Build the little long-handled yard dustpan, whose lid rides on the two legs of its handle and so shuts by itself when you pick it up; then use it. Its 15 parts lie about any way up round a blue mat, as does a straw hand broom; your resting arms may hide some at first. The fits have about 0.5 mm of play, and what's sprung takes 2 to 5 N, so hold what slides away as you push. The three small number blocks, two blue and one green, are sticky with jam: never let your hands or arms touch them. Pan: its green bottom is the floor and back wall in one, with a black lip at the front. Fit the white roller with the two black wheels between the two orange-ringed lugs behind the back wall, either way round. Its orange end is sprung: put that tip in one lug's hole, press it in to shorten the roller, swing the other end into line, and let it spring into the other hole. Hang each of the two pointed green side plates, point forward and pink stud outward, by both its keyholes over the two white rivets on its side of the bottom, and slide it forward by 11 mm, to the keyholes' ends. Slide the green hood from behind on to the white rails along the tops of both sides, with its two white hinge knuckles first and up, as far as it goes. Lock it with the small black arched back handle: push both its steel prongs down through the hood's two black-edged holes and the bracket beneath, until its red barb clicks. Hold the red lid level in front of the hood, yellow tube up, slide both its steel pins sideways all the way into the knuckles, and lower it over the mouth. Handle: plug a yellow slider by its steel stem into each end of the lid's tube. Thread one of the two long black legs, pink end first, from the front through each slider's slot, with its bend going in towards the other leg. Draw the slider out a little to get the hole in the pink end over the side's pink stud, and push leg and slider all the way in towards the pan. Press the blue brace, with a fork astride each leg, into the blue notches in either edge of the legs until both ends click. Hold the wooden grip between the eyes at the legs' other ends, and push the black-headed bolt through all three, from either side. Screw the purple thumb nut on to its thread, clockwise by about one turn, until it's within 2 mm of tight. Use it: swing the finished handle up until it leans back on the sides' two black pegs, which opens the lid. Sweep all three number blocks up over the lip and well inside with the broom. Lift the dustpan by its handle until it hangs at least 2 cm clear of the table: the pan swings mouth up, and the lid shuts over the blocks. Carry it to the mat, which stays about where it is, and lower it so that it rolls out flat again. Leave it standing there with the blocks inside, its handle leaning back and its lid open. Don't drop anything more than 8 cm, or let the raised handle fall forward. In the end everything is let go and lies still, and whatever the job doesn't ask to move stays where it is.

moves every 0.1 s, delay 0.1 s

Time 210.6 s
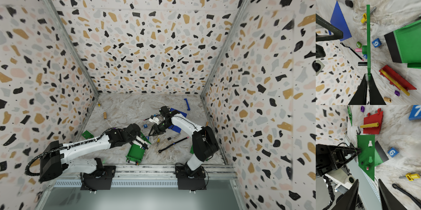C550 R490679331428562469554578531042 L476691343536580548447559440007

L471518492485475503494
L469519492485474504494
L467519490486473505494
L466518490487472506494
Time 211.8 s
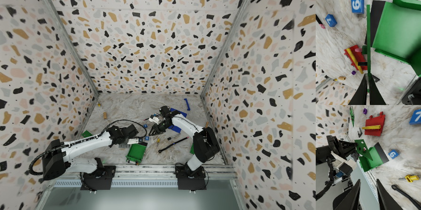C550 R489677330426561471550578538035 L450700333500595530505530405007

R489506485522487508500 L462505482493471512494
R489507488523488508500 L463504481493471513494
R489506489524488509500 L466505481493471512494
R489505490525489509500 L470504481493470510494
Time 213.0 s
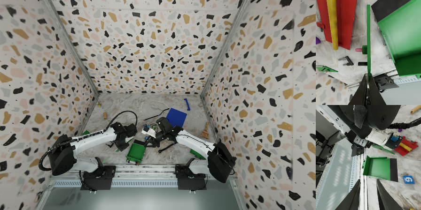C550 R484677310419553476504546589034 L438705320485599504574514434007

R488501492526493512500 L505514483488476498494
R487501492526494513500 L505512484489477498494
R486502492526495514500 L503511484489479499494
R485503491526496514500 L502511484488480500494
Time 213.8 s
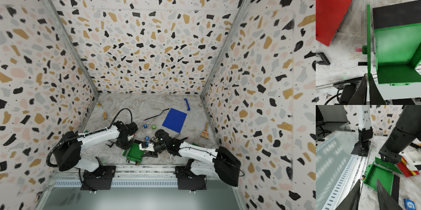C550 R480683296412544480479504598034 L446710315499599489594498467007

R479506501515511514500 L493508486491493504494
R480511503511514512500 L491507487492495505494
R482515504506518510500 L489507487492497506494
R483514507502522510500 L489507487492498506494
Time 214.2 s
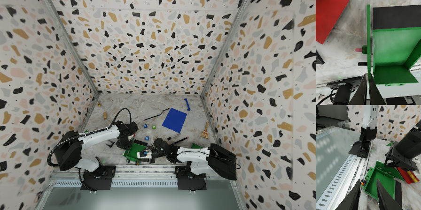C550 R476689291409540485480490597034 L447710314501599487596495473007

R486513509499525511500 L489507487492499506494
R490510511496526511500 L489507488492499505494
R493499513497523512500 L489506488493499505494
R496493514496522513500 L489506488493499505494
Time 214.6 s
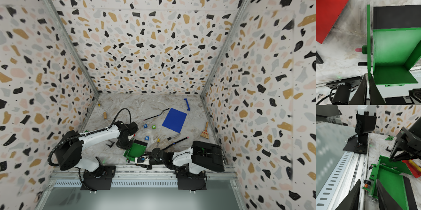C550 R471701288409541498494490599034 L447710314501599487597495475007

R499492512496521514500 L488506488493500506494
R502498509495520512500 L488506488493500506494
R503496509496517510500 L489506488493500505494
R505495510496516509500 L489506488493500505494
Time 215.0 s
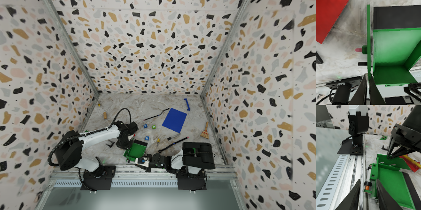C550 R470703288407535509507493599034 L447710314501599487597495475007

R507498508495514507500 L489506488493500505494
R509501507495514507500 L489506488493500505494
R509502506495513506500 L489506488493500505494
R511504505495512505500 L489506488493500505494
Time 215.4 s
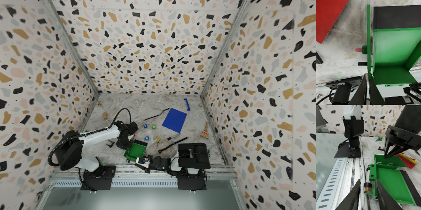C550 R469702288406531516515495599034 L447711314501599486597495475007

R513506505495512504500 L489505489494500505494
R512506505495510503500 L492503492496500504494
R511507505496508501500 L494501494497500503494
R510507505497507500500 L494501495498501503494
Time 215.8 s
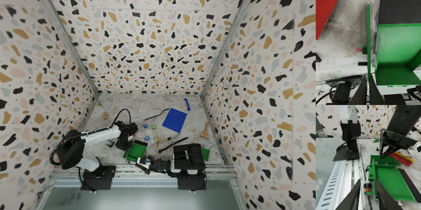C550 R469701288406526521521499598034 L446712312499598482597497476007

R510507504498506500500 L494501495498501502494
R509506504498505500500 L495501495498501502494
R508503504498505501500 L495501496498501502494
R506499504498505502500 L495501496498500502494
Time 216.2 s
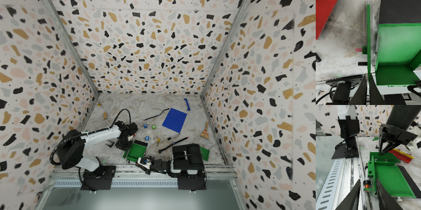C550 R471704288407528522523499597034 L446712312499598482597497476007

R505499504498505502500 L495501495498501502494
R505499504498505502500 L495501495498501502494
R505498504498505503500 L495501496498501502494
R505497504499505503500 L495501495498501502494
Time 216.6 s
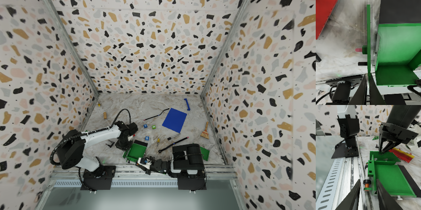C550 R471704288407529522523499597034 L446712312499598482597497476007

R505497504499505503500 L495501495498501503494
R505497504499505503500 L495501495498501503494
R505497505499505503500 L495501496498501502494
R505497505499505503500 L495501496
R505497504499505503500 L495501496
R505497504499505503500 L495501496
R505497505499505503500 L495501496
R505497505499505503500 L495501496
R505497504499505503500 L496501497
R505497504499505503500 L498501498
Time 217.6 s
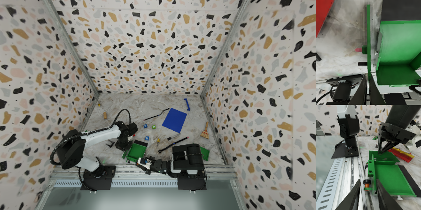C550 R471704288407529522523499597034 L445712311498598481597497476007

R505497505499505503500
R505497504499505503500
R505497504499505503500
R505497504499505503500
R505497504499505503500
R505497504499505503500
R504497505499504503500
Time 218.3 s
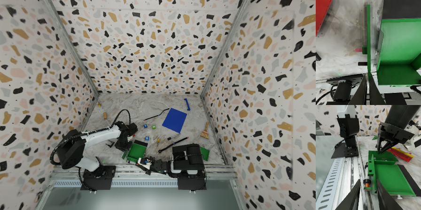C550 R471704288407529523524499597034 L445712311497598480597498475007

R503496505499504503500
R503496505499504503500
R503496505499504503500
R498497507498504504500
R493497508497504504500
R488497509496504504500
